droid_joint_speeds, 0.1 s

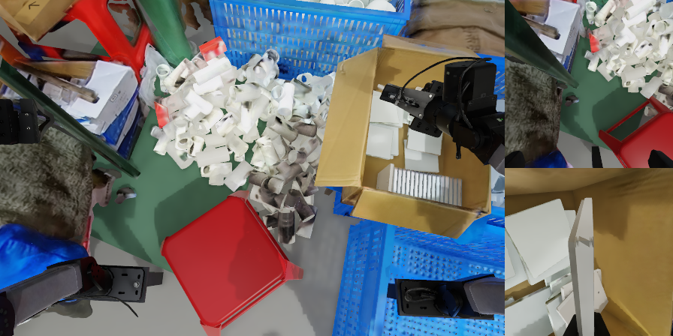R joints 15 90 68 -27 12 -64, 421 -318 159, 66 -2 -75, 72 -27 65, 9. L joints 13 76 99 -83 7 11, 277 447 311, 50 0 -87, 2 -100 1, 92. Camera 46 27 794, 31 3 -95, 4 -100 -2

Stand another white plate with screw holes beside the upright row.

[0.08, 0.27, 0.54, -0.72, 0.00, 0.76, 1.00, 0.00, 0.00, 0.00, 0.00, 0.00, 0.00, 0.00]
